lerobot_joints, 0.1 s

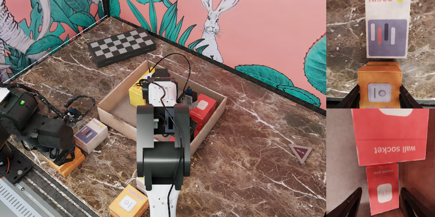R joints 38 122 92 -53 21 36, 377 -87 36, 30 -21 -93, -3 -98 21, 74. L joints -69 69 36 -51 -17 -67, 113 147 49, 31 2 -95, -1 -100 -2, 64. Camera -98 -377 813, 52 39 -76, 60 -80 0
{"right_j1.pos": 38.4, "right_j2.pos": 121.6, "right_j3.pos": 91.9, "right_j4.pos": -52.8, "right_j5.pos": 20.9, "right_j6.pos": 36.2, "right_grip.pos": 78, "left_j1.pos": -69.0, "left_j2.pos": 69.1, "left_j3.pos": 36.1, "left_j4.pos": -51.4, "left_j5.pos": -17.4, "left_j6.pos": -67.3, "left_grip.pos": 67}

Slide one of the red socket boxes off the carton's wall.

{"right_j1.pos": 38.0, "right_j2.pos": 123.0, "right_j3.pos": 92.2, "right_j4.pos": -52.6, "right_j5.pos": 20.8, "right_j6.pos": 36.0, "right_grip.pos": 77, "left_j1.pos": -68.2, "left_j2.pos": 69.8, "left_j3.pos": 36.2, "left_j4.pos": -50.2, "left_j5.pos": -16.5, "left_j6.pos": -66.6, "left_grip.pos": 60}
